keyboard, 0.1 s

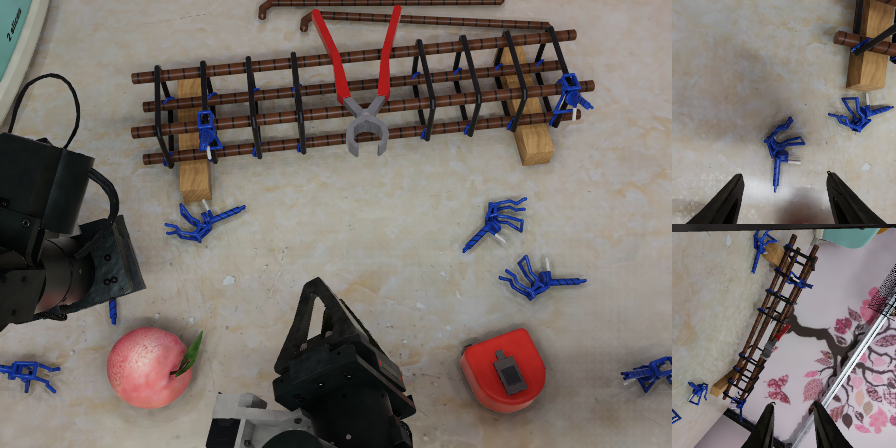R -11 548 215, -19 25 95, -48 -87 13, 31. L -232 644 294, -1 89 45, 96 -12 25, 65. Camera 710, -1 88 47, 100 1 0

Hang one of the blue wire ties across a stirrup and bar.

R> x1 L> x1
